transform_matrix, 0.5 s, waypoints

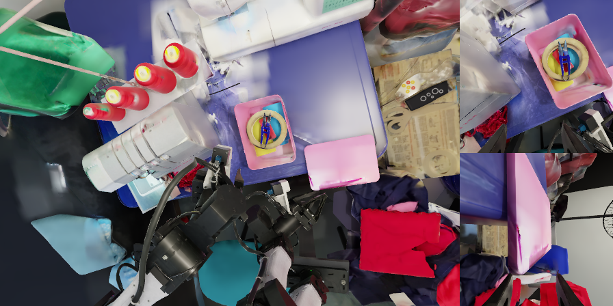R 245 -251 18, 64 -73 -24, 1 -31 95, 43. L 345 -34 214, 47 -3 -88, -21 -97 -8, 55. Camera 449 -199 839, -10 24 -97, -3 -97 -24
right matrix: 0.768 0.015 0.640 0.245 0.613 -0.307 -0.728 -0.251 0.185 0.952 -0.245 0.018; gripper: 0.043
left matrix: 0.855 -0.215 0.472 0.345 -0.228 -0.973 -0.031 -0.034 0.466 -0.081 -0.881 0.214; gripper: 0.055

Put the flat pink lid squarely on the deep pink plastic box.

right matrix: 0.766 -0.025 0.642 0.258 0.607 -0.302 -0.735 -0.237 0.212 0.953 -0.217 0.009; gripper: 0.044
left matrix: 0.859 -0.282 0.428 0.269 -0.249 -0.959 -0.133 0.092 0.448 0.007 -0.894 0.263
